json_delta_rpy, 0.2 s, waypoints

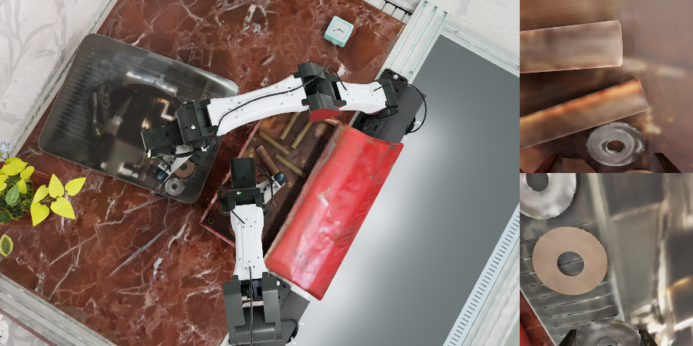R 355 40 127, 21 7 -97, 97 -11 20, 42. L 160 91 25, 1 0 -100, -94 33 -1, 62. Camera 102 123 1292, 6 -10 -99, -86 -51 0

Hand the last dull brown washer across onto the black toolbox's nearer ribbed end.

{"right": {"position": {"x": -7.4, "y": -4.7, "z": -12.3}, "rotation": {"roll": -2.1, "pitch": 2.0, "yaw": 0.0}, "grip": 0.33}, "left": {"position": {"x": -2.4, "y": 3.0, "z": 0.5}, "rotation": {"roll": 0.5, "pitch": 0.9, "yaw": -0.2}}}
